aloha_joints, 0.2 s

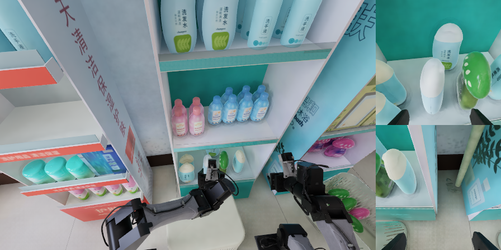R joints -6 36 45 -51 -3 -4, 220 -327 203, 74 -1 -67, -1 -100 0, 73. L joints -69 103 69 -6 -51 -36, 287 -56 165, 90 -17 -40, -17 -98 3, 66. Camera -76 63 884, 68 -4 -73, -10 -99 -3
[-1.207, 1.799, 1.197, -0.100, -0.892, -0.629, 0.72, -0.102, 0.622, 0.777, -0.884, -0.058, -0.063, 0.80]

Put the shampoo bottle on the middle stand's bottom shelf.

[-1.225, 1.762, 1.164, -0.172, -0.889, -0.652, 0.72, -0.102, 0.622, 0.777, -0.884, -0.058, -0.063, 0.81]
